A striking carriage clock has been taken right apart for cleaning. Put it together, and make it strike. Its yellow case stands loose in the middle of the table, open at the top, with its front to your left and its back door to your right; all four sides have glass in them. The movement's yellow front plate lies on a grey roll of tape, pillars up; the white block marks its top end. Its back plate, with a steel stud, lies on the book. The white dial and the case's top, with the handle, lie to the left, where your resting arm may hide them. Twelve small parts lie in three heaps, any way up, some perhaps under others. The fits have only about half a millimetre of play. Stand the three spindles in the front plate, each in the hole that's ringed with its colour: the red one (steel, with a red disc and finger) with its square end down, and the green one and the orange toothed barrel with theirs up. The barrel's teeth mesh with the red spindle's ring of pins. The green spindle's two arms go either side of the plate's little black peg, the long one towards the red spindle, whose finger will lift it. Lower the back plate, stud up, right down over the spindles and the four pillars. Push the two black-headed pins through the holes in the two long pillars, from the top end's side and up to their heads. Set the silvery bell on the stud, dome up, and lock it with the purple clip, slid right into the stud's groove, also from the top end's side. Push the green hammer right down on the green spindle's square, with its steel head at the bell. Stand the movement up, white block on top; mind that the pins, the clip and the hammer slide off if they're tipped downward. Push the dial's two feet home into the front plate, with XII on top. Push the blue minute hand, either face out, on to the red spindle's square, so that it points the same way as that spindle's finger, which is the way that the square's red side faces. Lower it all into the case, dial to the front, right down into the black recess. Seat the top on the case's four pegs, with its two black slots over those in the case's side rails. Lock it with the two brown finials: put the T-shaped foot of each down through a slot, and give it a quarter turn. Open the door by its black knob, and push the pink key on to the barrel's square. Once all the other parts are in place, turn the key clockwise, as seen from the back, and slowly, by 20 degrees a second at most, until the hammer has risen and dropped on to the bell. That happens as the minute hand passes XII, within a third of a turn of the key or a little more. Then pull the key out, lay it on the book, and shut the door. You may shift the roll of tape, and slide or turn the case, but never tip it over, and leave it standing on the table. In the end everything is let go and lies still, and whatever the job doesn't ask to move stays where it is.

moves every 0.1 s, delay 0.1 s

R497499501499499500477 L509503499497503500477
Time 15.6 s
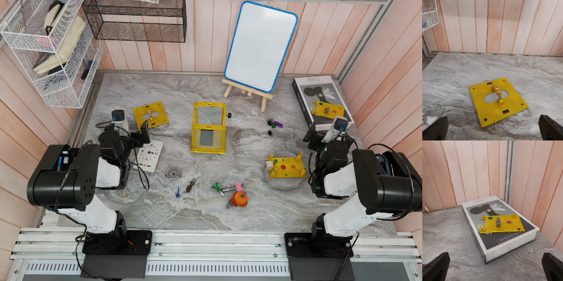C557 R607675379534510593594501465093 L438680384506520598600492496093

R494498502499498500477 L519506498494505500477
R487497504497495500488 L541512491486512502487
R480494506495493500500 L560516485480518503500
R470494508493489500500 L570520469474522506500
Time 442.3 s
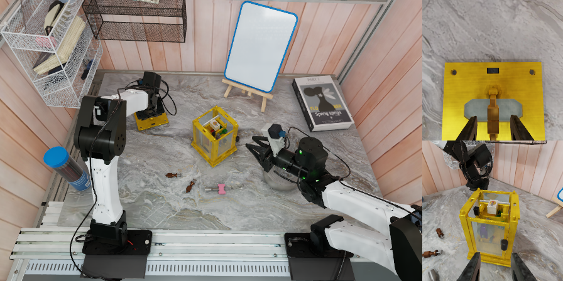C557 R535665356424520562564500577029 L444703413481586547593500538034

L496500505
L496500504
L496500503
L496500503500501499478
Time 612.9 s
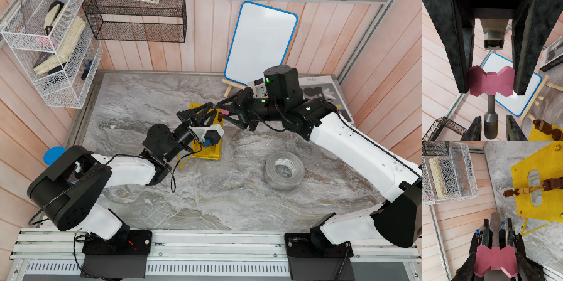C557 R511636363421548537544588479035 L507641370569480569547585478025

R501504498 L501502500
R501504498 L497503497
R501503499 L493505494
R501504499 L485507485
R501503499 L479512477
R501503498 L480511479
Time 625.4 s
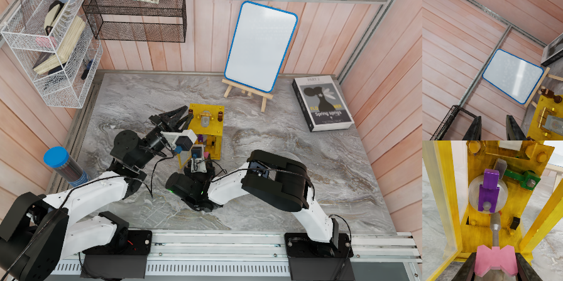C557 R500696361511525596598484493035 L490636362570480569547585477025

hold
hold
R500501501501500502490
R500501501501500504490
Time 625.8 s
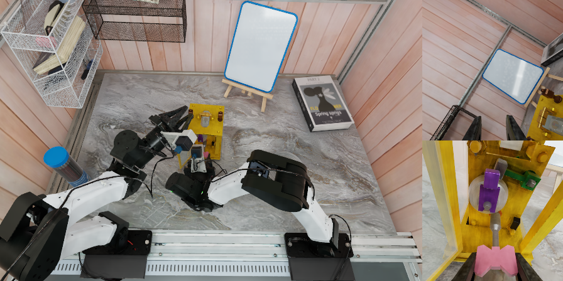C557 R500696361511525596599484493035 L490636362570480569547585477025

R500501500501500505490
R500501500501500506490
R500500500501500507490
R500500500500500508490
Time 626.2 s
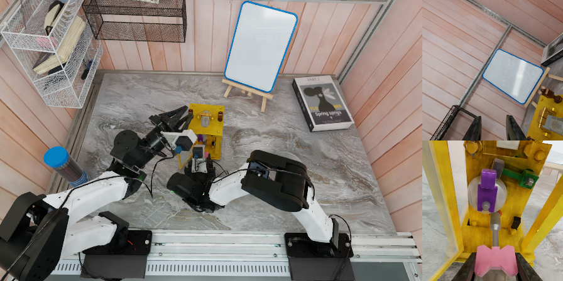C557 R500696361509524597599488493035 L490636362570480569547585477025

R499500501500500509490
R499500500500500510490
R499499500500500510490
R499499500500500510490
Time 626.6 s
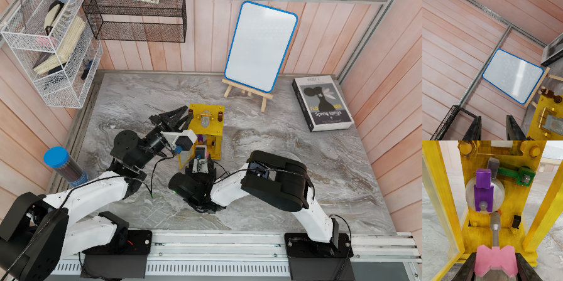C557 R500697361508524597600496493035 L490636362570480569547585477025

R499499500500500510490
R499499500500500511490
R499499500500500511490
R499498500499500511490
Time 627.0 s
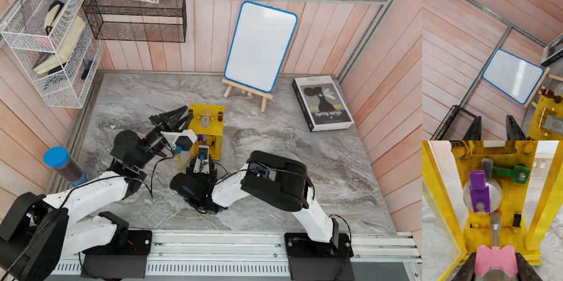C557 R500697361506523597600505493035 L490636362570480569547585477025

R499498500499500510490
R499499500499499510490
R500498500500499510490
R500498500500499510490
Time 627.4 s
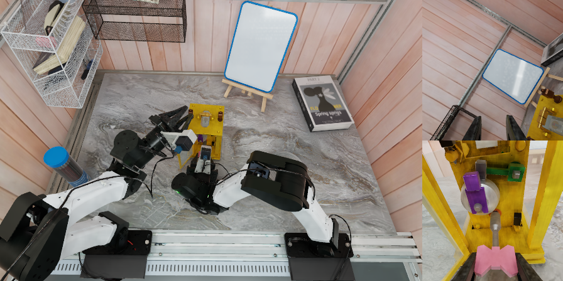C557 R500697361504523597599513493035 L490636362570480569547585477025

R499498500499499510490
R499498500499500510490
R499498500499500510490
R500498500500500510490
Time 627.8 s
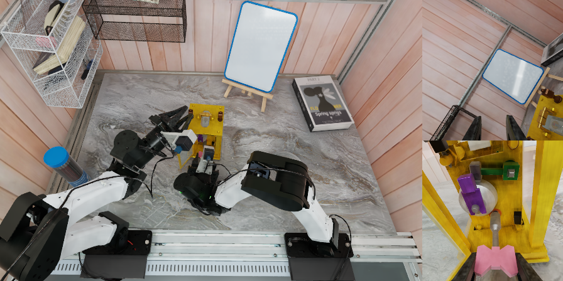C557 R499697361502523597598520493035 L490636362570480569547585477025

R500498500500499511490
R500498500500499511490
R499498500500499510490
R499498500499500510490
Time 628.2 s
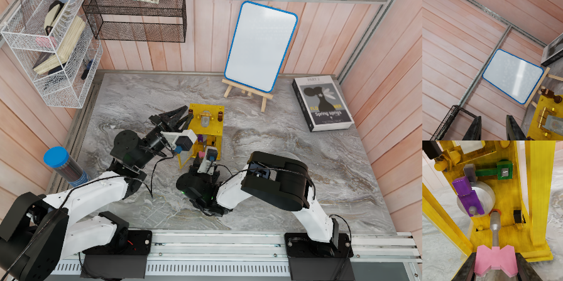C557 R499697361499522597595529494035 L490636362570480569547585477025

R499498500499500510490
R499498500500500510490
R500498500500499510490
R499498500500499510490
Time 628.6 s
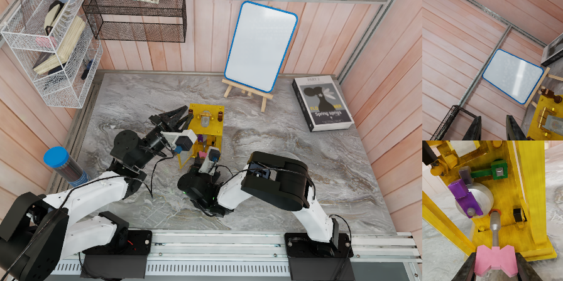C557 R499697361498522598593536494035 L490636362570480569547585477025

R499498500500500511490
R499498501500500511490
R499498501500500511490
R499499501500500510490
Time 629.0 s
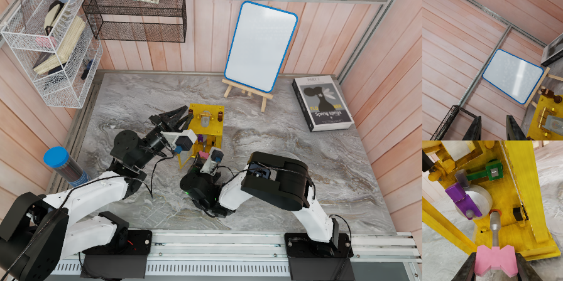C557 R499696361495521598589544495035 L490636362570480569547585477025

R499498501500500510490
R499499500500500508490
R500499501500500507490
R500499501500500505490
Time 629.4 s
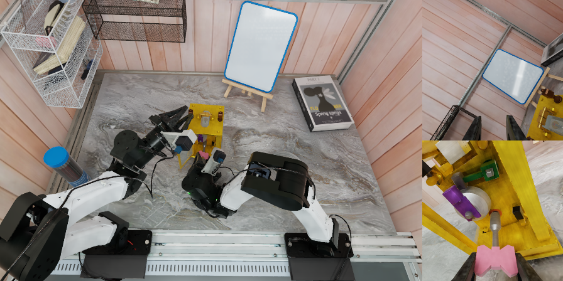C557 R499696361494521598587550495035 L490636362570480569547585477025

R500499501500501504490
R500499501500501503490
R500499501500501503490
hold
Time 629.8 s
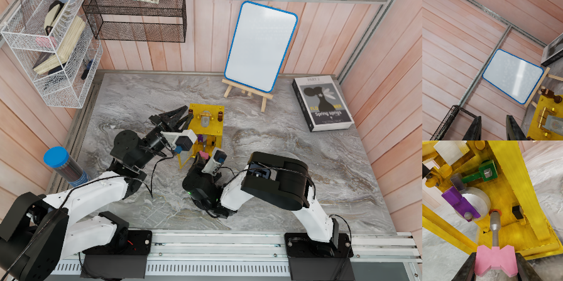C557 R499696361493521598586552495035 L490636362570480569547585477025

hold
hold
hold
hold
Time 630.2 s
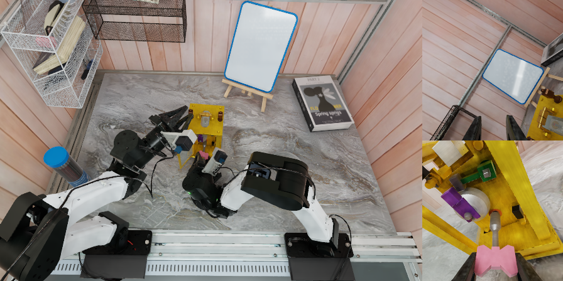C557 R499696361493521598585553495035 L490636362570480569547585477025

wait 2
R500499500501500501490
R500499500501500503490
R500499500501500505490
R500500500501500506490
R499500500501500508490
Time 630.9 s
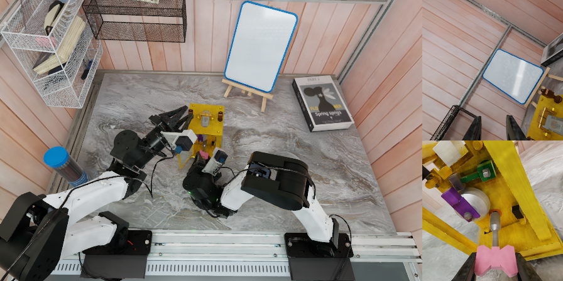C557 R499696361493521598584554495035 L490636362570480569547585477025

R500500499501500509490
R500500499501500509490
R500500499501500508490
R500500499501500506490
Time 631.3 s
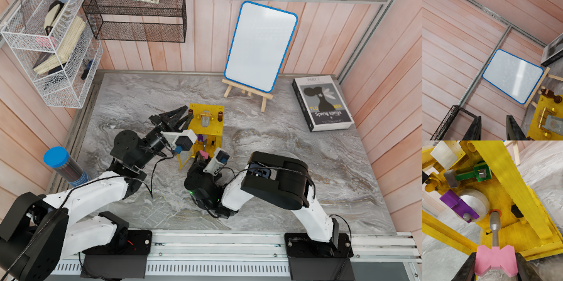C557 R499696362491520598580559495035 L490636362570480569547585477025

R500500499501500504490
R500500499501500503490
R500501499501500503490
hold
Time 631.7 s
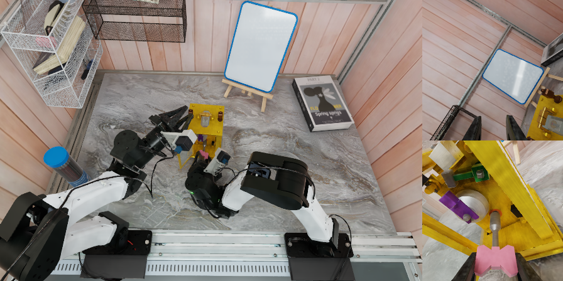C557 R499696362491519598578562495035 L490636362570480569547585477025

hold
hold
hold
hold
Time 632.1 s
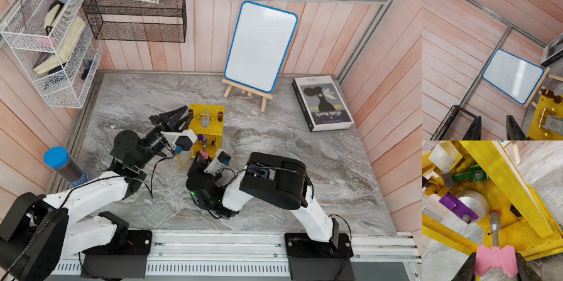C557 R499696362490519598577563495035 L490636362570480569547585477025

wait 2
R500500499500500501490
R500500500500500503490
R500500500501500505490
R499500500501500506490
R499500500501500507490
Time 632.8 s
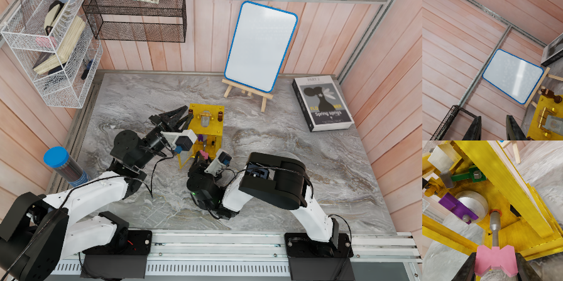C557 R499696361490518598575566496035 L490636362570480569547585477025

R499500500500500508490
R499499500500500508490
R499500500500500506490
R499500500500500505490
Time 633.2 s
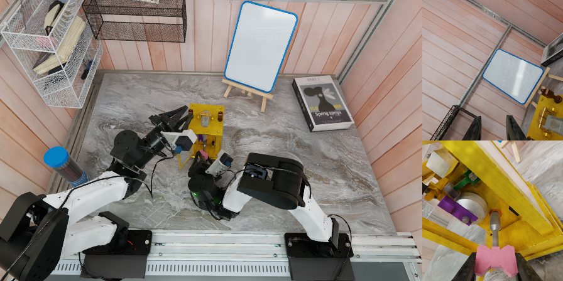C557 R499696361489516598570571496035 L490636362570480569547585477025

hold
hold
hold
hold
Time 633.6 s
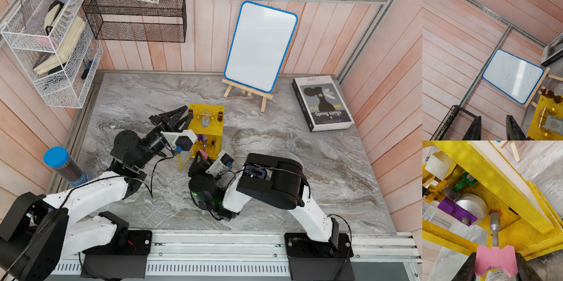C557 R499696362489516598568573496035 L490636362570480569547585477025

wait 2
R499500497 L498500500498500502505
R498500494 L496500501497499505505
R498500491 L494502500492499511500
R499500488 L491505500489498517500
